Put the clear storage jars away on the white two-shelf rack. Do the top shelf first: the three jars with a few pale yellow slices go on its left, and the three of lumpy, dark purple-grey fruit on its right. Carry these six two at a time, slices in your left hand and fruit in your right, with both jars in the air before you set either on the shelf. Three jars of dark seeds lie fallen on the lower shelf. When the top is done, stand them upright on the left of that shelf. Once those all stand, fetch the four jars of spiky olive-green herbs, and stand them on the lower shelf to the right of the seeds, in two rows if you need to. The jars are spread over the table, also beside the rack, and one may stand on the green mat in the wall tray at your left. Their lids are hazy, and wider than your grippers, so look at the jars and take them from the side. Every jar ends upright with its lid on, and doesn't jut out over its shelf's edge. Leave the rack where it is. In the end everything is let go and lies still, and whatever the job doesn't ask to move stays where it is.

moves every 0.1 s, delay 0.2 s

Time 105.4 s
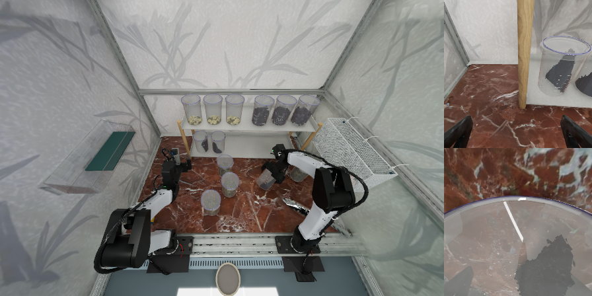C550 R571694345483598503571515431092 L439661363494527596600502506093

R502501502
R502501502
R502500501
R501500501
hold
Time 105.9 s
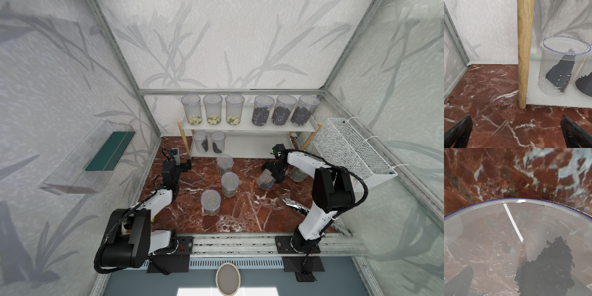C550 R572694346483599504571515431092 L439661363494527596600502506093

hold
R500500500500500501460
R500500500500500501460
R500500500500500501460
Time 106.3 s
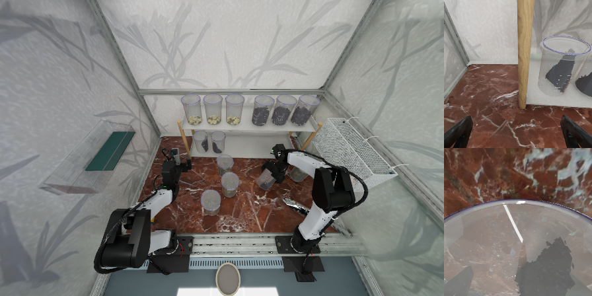C550 R572694346484599504571515431090 L439661363494527596600502506093

R500500501500500501460
R500500501501500501460
R499482498
R499464494501498501490
